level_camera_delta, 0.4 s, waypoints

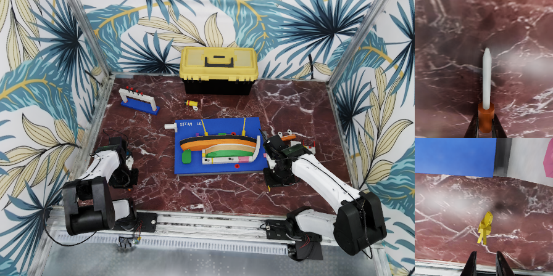R 257 909 322, 0 100 0, 99 0 11, 19. L -305 962 326, 0 99 -11, 100 0 5, 13. Camera 979, 1 87 50, 100 -1 0

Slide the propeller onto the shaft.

R498525505500500501501 L500500500500500500487
